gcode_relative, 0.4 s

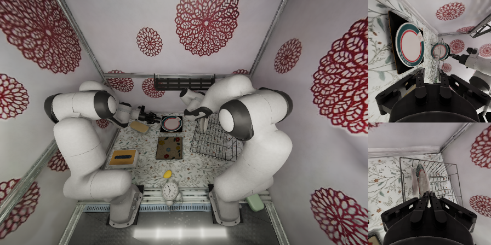R 524 -237 189, 13 -56 -82, -36 -80 49, 5. L 524 155 149, -1 -93 -36, 1 -36 93, 35. Camera -127 -51 896, 64 -1 -77, -1 -100 0

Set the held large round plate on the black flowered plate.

T1 G91 G1 X-0.5 Y0.1 Z-1.0 A0.2 B0.1 C-0.2 S0.0
T2 G91 G1 X-40.0 Y-12.2 Z20.8 A-6.9 B0.0 C0.4 S35.1
